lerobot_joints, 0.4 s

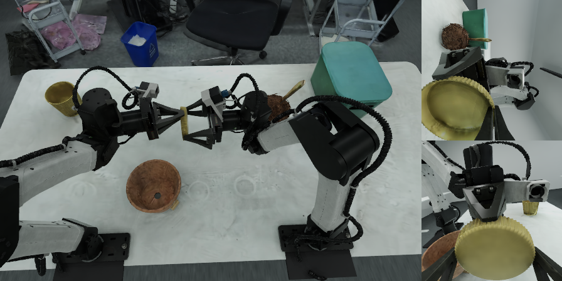R joints 31 113 46 73 -63 14, 286 37 173, -8 100 5, 99 8 -15, 91. L joints -20 82 35 40 58 -85, 286 53 219, 20 -98 -6, 2 -6 100, 3. Camera -59 -8 728, 46 -3 -89, -4 -100 1
{"right_j1.pos": 31.2, "right_j2.pos": 113.0, "right_j3.pos": 46.2, "right_j4.pos": 73.1, "right_j5.pos": -63.2, "right_j6.pos": 14.1, "right_grip.pos": 97, "left_j1.pos": -20.0, "left_j2.pos": 82.4, "left_j3.pos": 35.3, "left_j4.pos": 40.5, "left_j5.pos": 58.2, "left_j6.pos": -84.8, "left_grip.pos": 3}

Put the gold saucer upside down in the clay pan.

{"right_j1.pos": 31.2, "right_j2.pos": 113.0, "right_j3.pos": 45.9, "right_j4.pos": 73.4, "right_j5.pos": -63.2, "right_j6.pos": 14.1, "right_grip.pos": 89, "left_j1.pos": -19.9, "left_j2.pos": 82.2, "left_j3.pos": 35.2, "left_j4.pos": 40.4, "left_j5.pos": 58.0, "left_j6.pos": -84.8, "left_grip.pos": 22}
